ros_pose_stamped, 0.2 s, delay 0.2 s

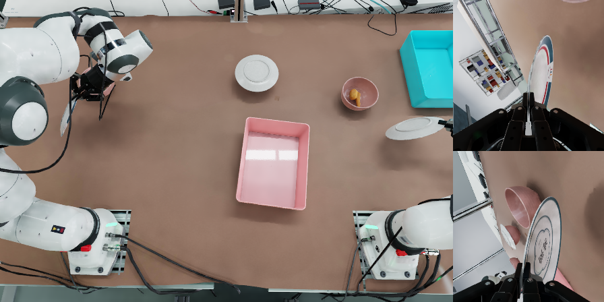R 336 -677 194, 42 79 -44, -61 -12 -79, 6. L 439 591 195, -35 83 -43, -31 -54 -79, 6. Camera -44 25 1046, 32 2 -95, 1 -100 -2
right_pose: {position: {x: 0.3356, y: -0.6771, z: 0.1942}, orientation: {x: -0.747, y: 0.405, z: 0.002, w: 0.528}}
right_gripper: {position: 0.0055}
left_pose: {position: {x: 0.4393, y: 0.5907, z: 0.1955}, orientation: {x: -0.845, y: 0.050, z: 0.233, w: 0.479}}
left_gripper: {position: 0.0057}

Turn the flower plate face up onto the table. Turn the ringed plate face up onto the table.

right_pose: {position: {x: 0.3365, y: -0.6777, z: 0.1953}, orientation: {x: -0.519, y: 0.670, z: 0.217, w: 0.484}}
right_gripper: {position: 0.0000}
left_pose: {position: {x: 0.4404, y: 0.5920, z: 0.1955}, orientation: {x: -0.755, y: 0.386, z: 0.403, w: 0.345}}
left_gripper: {position: 0.0000}
